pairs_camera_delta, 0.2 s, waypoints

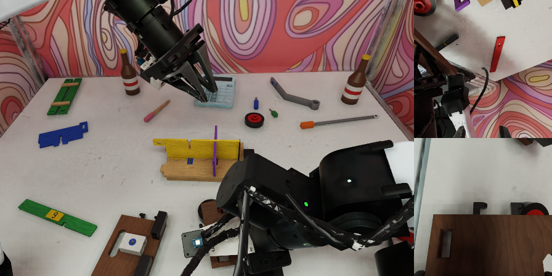R 48 166 456, -36 41 84, -18 -91 37, 84. L -3 -79 453, 61 69 39, 53 -72 45, 26. Camera 495, -3 -74 -68

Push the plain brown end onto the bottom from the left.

R: position x=+9 y=-41 z=+4 rotation rx=+14.6 ry=+3.3 rz=-2.5 grip=-41 | L: position x=+0 y=+0 z=+0 rotation rx=+0.0 ry=+0.0 rz=-0.1
